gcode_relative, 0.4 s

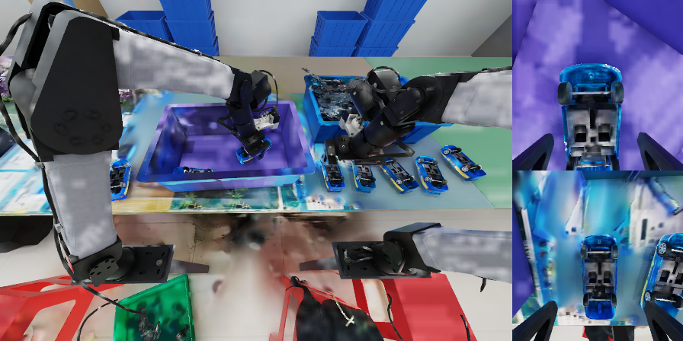R 246 -257 92, 25 -1 -97, -3 -100 0, 92. L 342 1 43, 9 -20 -98, -85 -53 3, 88. Camera -23 -1 458, 55 -1 -84, -2 -100 1

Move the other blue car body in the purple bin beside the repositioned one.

T2 G91 G1 X-0.2 Y-0.1 Z-0.4 A-0.2 B-0.3 C-0.4 S88.5
